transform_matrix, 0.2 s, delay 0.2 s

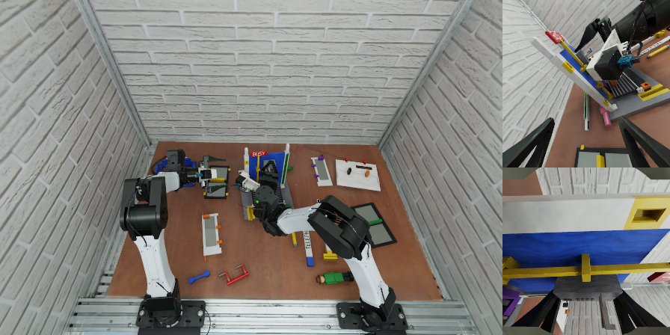R 451 -5 162, 98 -20 0, 0 -1 100, 68. L 450 174 142, 23 -96 -15, -79 -9 -61, 88. Camera -121 68 897, 62 0 -78, 1 -100 1
right matrix: 0.200 0.000 0.980 0.451 0.980 -0.014 -0.200 -0.005 0.014 1.000 -0.003 0.162; gripper: 0.068
left matrix: -0.573 -0.787 0.230 0.450 -0.259 -0.092 -0.961 0.174 0.778 -0.610 -0.151 0.142; gripper: 0.088

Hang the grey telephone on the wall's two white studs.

right matrix: 0.189 0.017 0.982 0.447 0.982 0.009 -0.189 -0.005 -0.012 1.000 -0.015 0.148; gripper: 0.055
left matrix: -0.574 -0.786 0.230 0.450 -0.259 -0.092 -0.962 0.174 0.777 -0.612 -0.150 0.142
